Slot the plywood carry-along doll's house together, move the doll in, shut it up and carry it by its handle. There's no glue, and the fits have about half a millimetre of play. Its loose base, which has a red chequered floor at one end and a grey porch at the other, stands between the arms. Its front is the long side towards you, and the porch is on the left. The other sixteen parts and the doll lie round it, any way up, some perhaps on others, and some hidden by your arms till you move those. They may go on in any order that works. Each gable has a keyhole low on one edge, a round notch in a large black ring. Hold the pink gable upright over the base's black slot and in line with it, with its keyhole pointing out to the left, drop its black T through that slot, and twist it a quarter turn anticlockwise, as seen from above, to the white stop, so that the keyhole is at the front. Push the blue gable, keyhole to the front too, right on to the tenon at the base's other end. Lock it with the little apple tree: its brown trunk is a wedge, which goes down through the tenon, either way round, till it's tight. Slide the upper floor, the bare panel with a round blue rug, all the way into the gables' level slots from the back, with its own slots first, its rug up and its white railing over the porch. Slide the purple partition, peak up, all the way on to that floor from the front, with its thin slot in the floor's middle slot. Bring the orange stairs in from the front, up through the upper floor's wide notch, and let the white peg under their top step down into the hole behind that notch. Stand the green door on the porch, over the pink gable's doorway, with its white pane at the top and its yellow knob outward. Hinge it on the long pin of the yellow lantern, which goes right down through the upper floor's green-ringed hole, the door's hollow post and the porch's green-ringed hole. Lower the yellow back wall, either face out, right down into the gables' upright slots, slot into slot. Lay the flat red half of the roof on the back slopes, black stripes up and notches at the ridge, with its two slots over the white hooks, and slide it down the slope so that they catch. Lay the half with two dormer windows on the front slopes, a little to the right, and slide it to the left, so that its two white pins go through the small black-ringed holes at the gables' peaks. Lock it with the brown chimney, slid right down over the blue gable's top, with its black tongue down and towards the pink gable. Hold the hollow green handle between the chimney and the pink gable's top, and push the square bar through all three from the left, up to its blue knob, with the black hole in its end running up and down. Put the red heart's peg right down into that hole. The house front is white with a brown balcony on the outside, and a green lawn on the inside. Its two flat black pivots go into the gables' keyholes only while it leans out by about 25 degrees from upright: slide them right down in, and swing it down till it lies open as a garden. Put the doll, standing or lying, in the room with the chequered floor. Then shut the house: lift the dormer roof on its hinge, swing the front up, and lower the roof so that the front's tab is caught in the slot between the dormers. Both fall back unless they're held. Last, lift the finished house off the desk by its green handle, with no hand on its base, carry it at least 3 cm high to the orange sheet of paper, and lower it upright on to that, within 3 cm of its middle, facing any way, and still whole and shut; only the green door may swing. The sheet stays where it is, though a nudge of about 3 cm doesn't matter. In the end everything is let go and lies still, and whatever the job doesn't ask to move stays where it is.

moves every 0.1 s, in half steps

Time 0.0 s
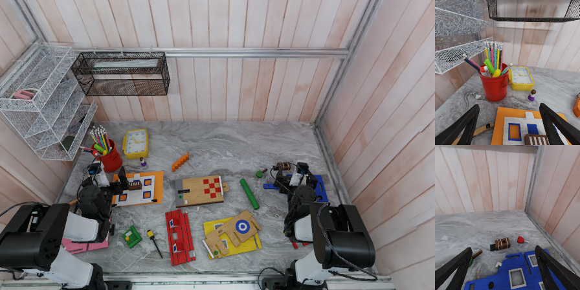C550 R572683378515512598599502485094 L399685380486514598599497515094

R497516493484498501500 L505516493484502501500
R496532487465496501500 L511530484465504499500
R494524480453492501500 L523520478453510501500
R492512480447488500500 L533506478447514502500
R488510469439486500500 L543504468441518501500
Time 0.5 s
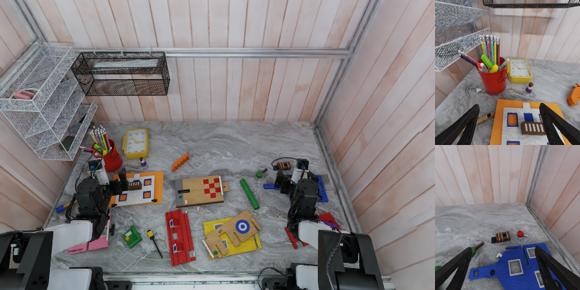C550 R571681377512528595599500487094 L402683378488530595599499512094

R487524453431484501500 L546518452433520501500
R484530436424484501500 L548526434428522502500
R483528423424484503500 L547522426428522502500
R480518415428484504500 L547508420432522503500
R481506409432484505500 L545496415434522503500
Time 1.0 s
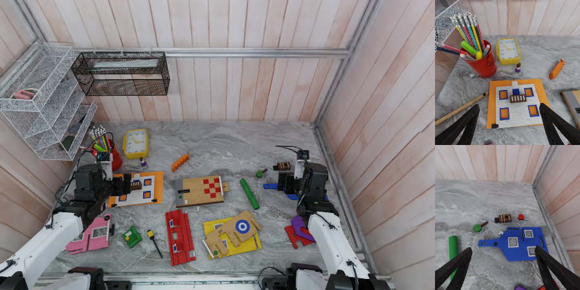C550 R570678370506557582600497494094 L409681371498558582600501502094

R481496402434482505500 L543486409436522502500
R479488400436482506500 L539480404438522502500
R478478396438482506500 L536472399440520502500
R476474395440484506500 L535468397442520503500
R478472406447486508500 L530466408449518502500
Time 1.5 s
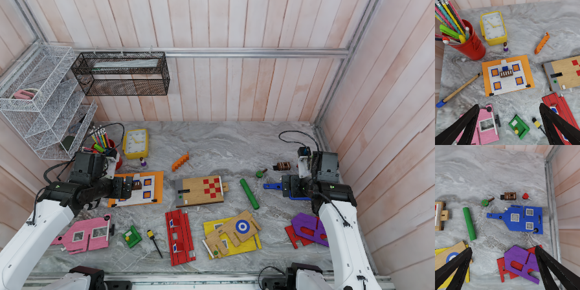C550 R568670355499582558600498504094 L418672356506581558599501488094

R480474416454486507500 L524468419455516503500
R485478440466490506500 L520474443467512502500
R489476461479492504500 L518474463480510500500
R493486476487494504500 L511484476488506500500
R493492482493496503500 L507490485492504498500
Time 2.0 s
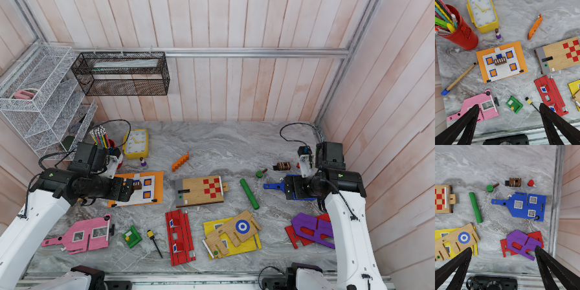C550 R567665348496589545600500508094 L421667349508589545598500482094

R494494487495496503500 L504494489494504499500
R494494491 L505492495
R495492493 L505490497
R495492495 L504488499
R496492497 L504490499
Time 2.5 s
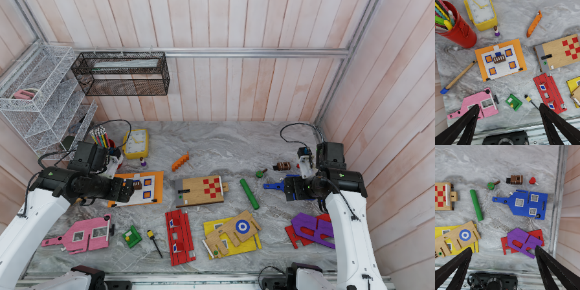C550 R566665347495590543600501509094 L421667348509590543598500481094

R496496497 L502494498
hold
hold
hold
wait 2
L490494488496492497500
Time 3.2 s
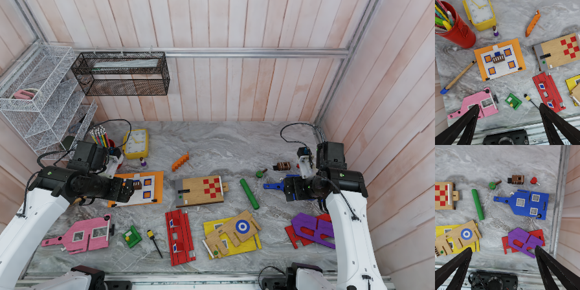C550 R566665346494590543599502510094 L422666348509590543598499480094

L481486472491484494500
L469494461487470491466
L456504455486460487466
L449520447485452485482
L450530441483450482500
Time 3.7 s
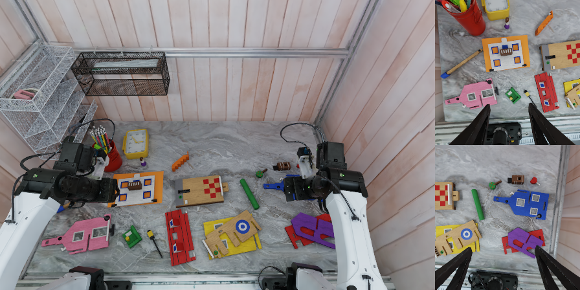C550 R566665346494590543599502510094 L416665344507591540600494496060

L456546436479448482500
L461554437477448481500
L465554440477448481500
L469552443479448482500
L472550447479448482500
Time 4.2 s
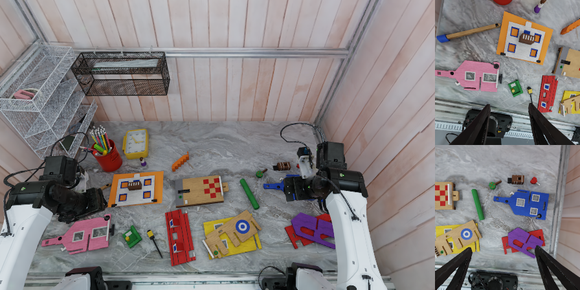C550 R566665346494590543599502510094 L407672334505595532595485529060

L473548450481448482500
L476546455481448482500
L478544457481448482500
L480542459481448482500
L479542461479448482500
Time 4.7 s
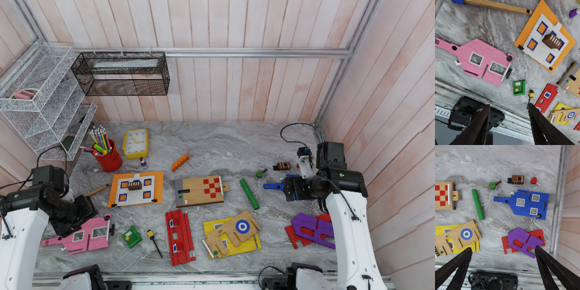C550 R566665346494590543599502510094 L400679327505597524576481562060

L478542465480448480500
L478542467480448480500
L478540469480448480500
L479536473480450480500
L476536477480450480500
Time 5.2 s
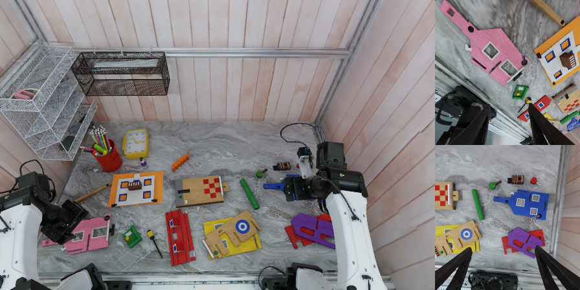C550 R566665346494590543599502510094 L393684323509598517550481584060

L476536479480448480500
L473534480480448480500
L469532484482448480500
L464532487482448480500
L462530488483448482500
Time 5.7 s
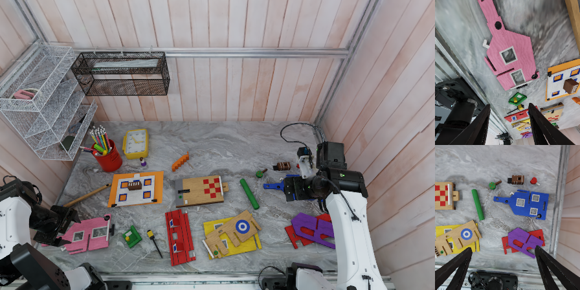C550 R566665346494590543599502510094 L385690321516598510519487597060

L457532491485448483500
L459530492487452485500
L471524492492464488500
L481524492494472491500
L487522491493476493500
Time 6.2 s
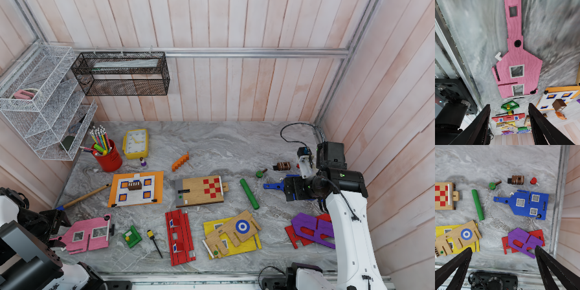C550 R566665347494590543599502510094 L378695320521597509496492600060

L490526490492478490500
L494526489492480490500
L501524486494484491500
L509522485493488493500
L516524483492490490500
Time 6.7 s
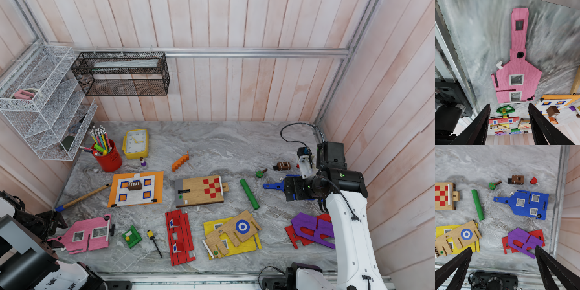C550 R566665347494590543599502510094 L375698320521597510486493599060

L520530480490492488500
L521528478490492488500
L520522480490492488500
L520516482492494490500
L520514483492494490500
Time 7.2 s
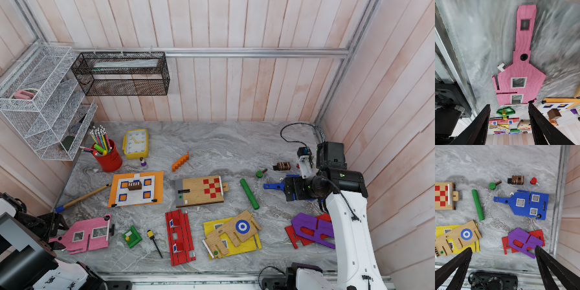C550 R566665347494590543599502510094 L375700320523597509485494599060

L520512483492494490500
L520512482492494490500
L518510483493496493500
L513506488495496495500
L509500494
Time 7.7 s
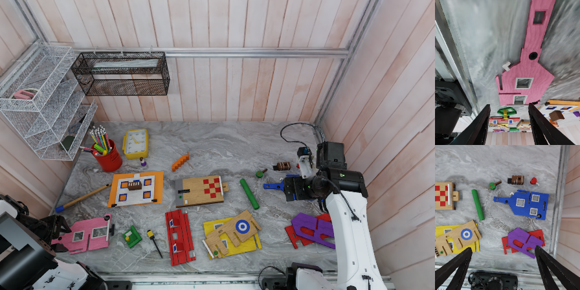C550 R566665347494590543599502510094 L377702318526596507483497598060

L505498495
L505498497
hold
hold
hold
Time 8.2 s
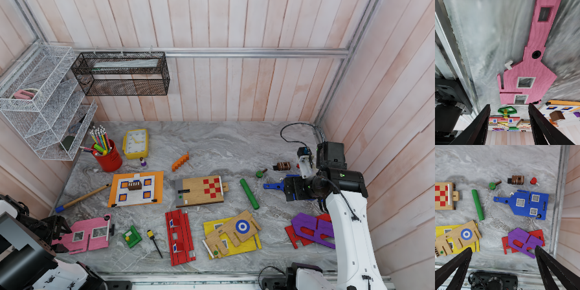C550 R566665347494590543599502510094 L377702318527596506481499598060

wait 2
L495518507503502505500
L489536512507502507500
L491550513507502507500
L489550514507500507500
L489546516505500505500
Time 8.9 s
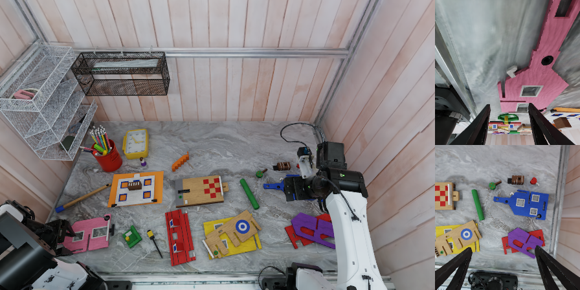C550 R566665347494590543599502510094 L378709317526596507481498598060

L489536516505500505500
L493528515504502503500
L496524511
L498524510
L498520508
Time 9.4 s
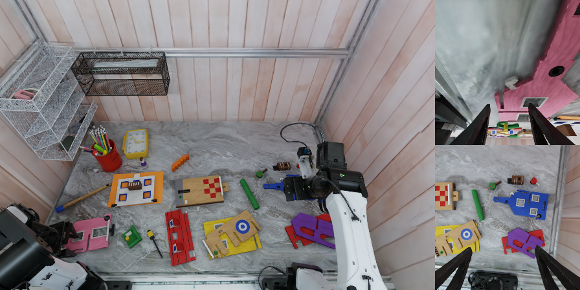C550 R566665347494590543599502510094 L379713317526596507482498598060

L500518508500502500500
L501518506500502498500
L503518505
L501516504
L499510506
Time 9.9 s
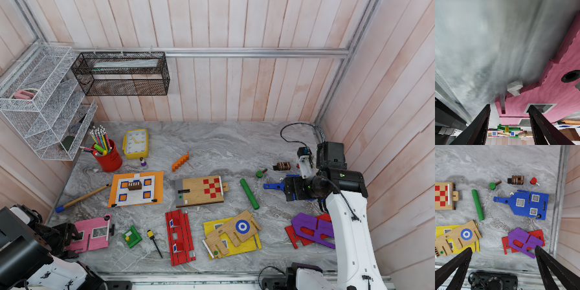C550 R566665347494590543599502510094 L380715317527596506482499598060

L496508507
L496506507
L496506507
L496506507
L497504505
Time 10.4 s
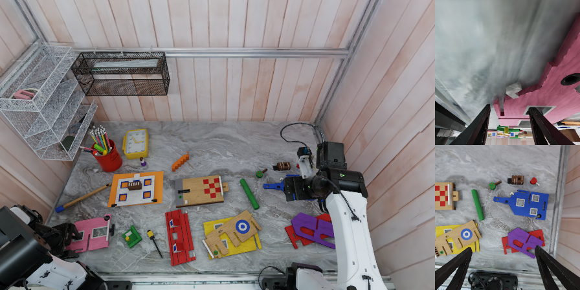C550 R566665347494590543599502510094 L380716317527596506482499598060

L497502505
L499500504
hold
hold
L498502500
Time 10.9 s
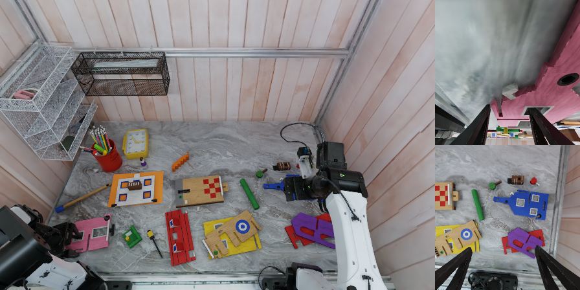C550 R566665347494590543599502510094 L379716318527596507482498598060

L498504500
L500504500
L500504500
L498504500
L498504500
L500504500
L498504500
L498504500
L498504500
L500504500
L500504500
L500504500
L498504500
L498504500
L500502500498500500472
L500500498498500500472
L501500494496500499485
L502500490496500499489
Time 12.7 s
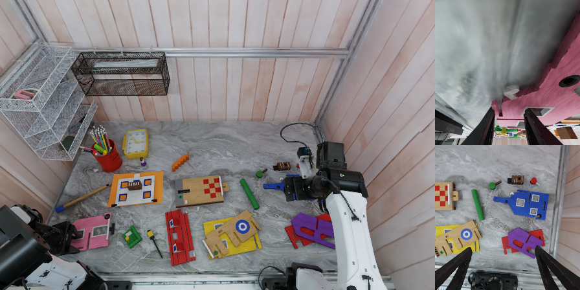C550 R566665346494590543599502510094 L379716319527596509482496598044

L502500490496500499489
L502500490494500499489
L502500490
L502500492
L502500492
L502500492
L502500492
L502500492
L502500492
L502500492
L502500492
L501500494
L503500495
hold
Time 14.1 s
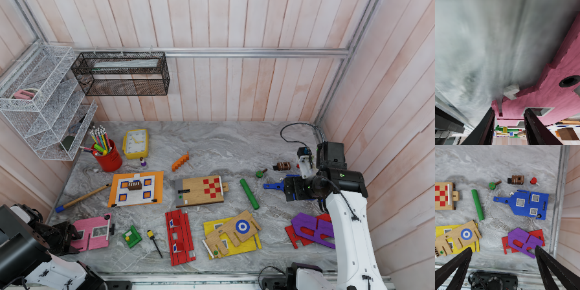C550 R566665346494590543599502510094 L379716318527596507482497598044

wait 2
R491482502506494501500 L509478494498502498490
R481466502512490500500 L516456491497504493490
R464458509524480501466 L516440503507518495490
R450452517537472499466 L509428528525530499490
R437460522545464501481 L502430551540542504490
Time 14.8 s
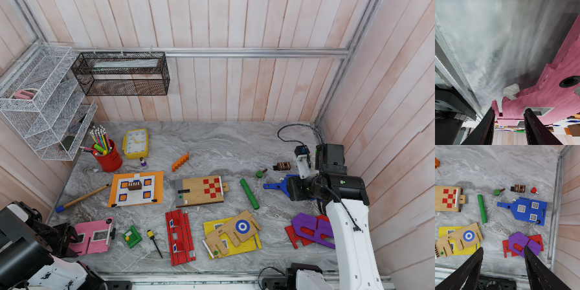C550 R563661347493586550599500515061 L382711314531595499488505599043

R431476521546460503500 L504438560546548503490
R427486520544458503500 L512448564549550500490
R424482522546456503500 L513452566551552498490
R422478521548456503500 L515454568553552498490
R422476521550456506500 L514452572555552501490
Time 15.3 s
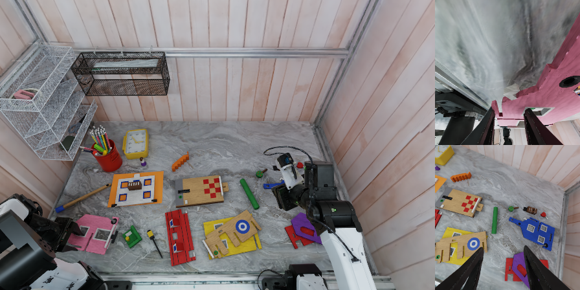C550 R550661348476570568591492540060 L385705318533594503521489597043

R421472519550456506500 L516454573555552501490
R419468517550454506500 L516454573557552501490
R420464513552454506500 L517454571557552499490
R423462507552454506500 L519454571559552499490
R424460503552456506500 L519454571559552499490
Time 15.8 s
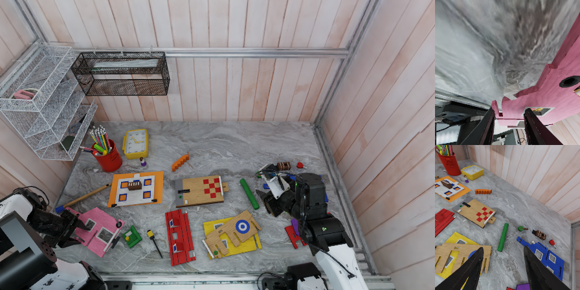C550 R537661348456551574579482559060 L389702323537593508549473583043

R423456499554454507500 L520454573559550499490
R424454493554454507500 L522452576561550500490
R427454490554456507500 L521450578561550500490
R430450484556456505500 L523448578563550500490
R432450481558456505500 L525446580563550500490
